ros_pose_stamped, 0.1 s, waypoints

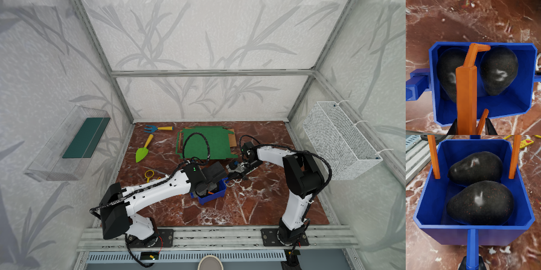R 252 -66 77, -31 80 -52, 93 36 0, 9. L 183 57 149, 35 -10 -93, 35 -91 23, 23. Camera -133 63 882, 65 0 -76, -1 -100 -1
right_pose: {position: {x: 0.2517, y: -0.0656, z: 0.0769}, orientation: {x: -0.495, y: -0.718, z: -0.276, w: 0.405}}
right_gripper: {position: 0.0090}
left_pose: {position: {x: 0.1826, y: 0.0565, z: 0.1485}, orientation: {x: 0.963, y: 0.198, z: 0.163, w: 0.084}}
left_gripper: {position: 0.0230}

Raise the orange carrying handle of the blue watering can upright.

right_pose: {position: {x: 0.2522, y: -0.0652, z: 0.0774}, orientation: {x: -0.492, y: -0.721, z: -0.277, w: 0.402}}
right_gripper: {position: 0.0000}
left_pose: {position: {x: 0.1937, y: 0.0448, z: 0.1585}, orientation: {x: 0.967, y: 0.194, z: 0.162, w: 0.023}}
left_gripper: {position: 0.0225}
